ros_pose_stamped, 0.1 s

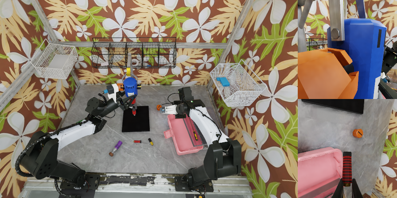R 363 -214 170, 48 22 -85, 86 7 50, 13. L 349 29 352, 49 -82 29, -85 -52 -1, 62. Camera -127 -66 871, 64 1 -77, 2 -100 0
right_pose: {position: {x: 0.3634, y: -0.2145, z: 0.1698}, orientation: {x: 0.634, y: 0.723, z: 0.248, w: 0.113}}
right_gripper: {position: 0.0129}
left_pose: {position: {x: 0.3486, y: 0.0289, z: 0.3523}, orientation: {x: 0.517, y: -0.297, z: 0.701, w: 0.390}}
left_gripper: {position: 0.0619}

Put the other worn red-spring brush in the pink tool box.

right_pose: {position: {x: 0.3402, y: -0.2497, z: 0.1206}, orientation: {x: 0.680, y: 0.721, z: 0.099, w: 0.084}}
right_gripper: {position: 0.0100}
left_pose: {position: {x: 0.3502, y: 0.0304, z: 0.3525}, orientation: {x: 0.517, y: -0.297, z: 0.702, w: 0.389}}
left_gripper: {position: 0.0499}
